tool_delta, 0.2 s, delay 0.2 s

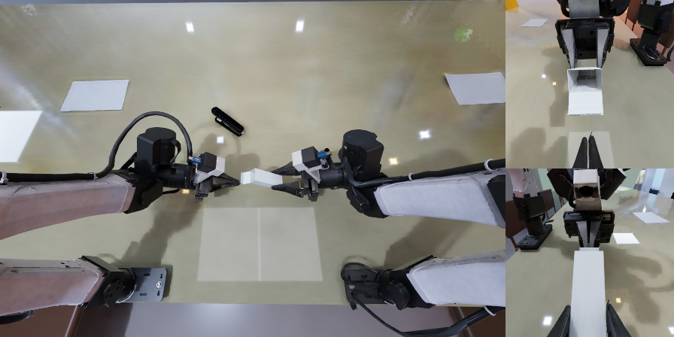R 50 460 172, -98 18 0, 0 3 100, 31. L -51 472 170, 95 30 -2, -2 0 -100, 0. Camera 570, -1 92 40, 100 1 0

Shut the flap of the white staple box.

R500500500500500500469 L504498508502499498500
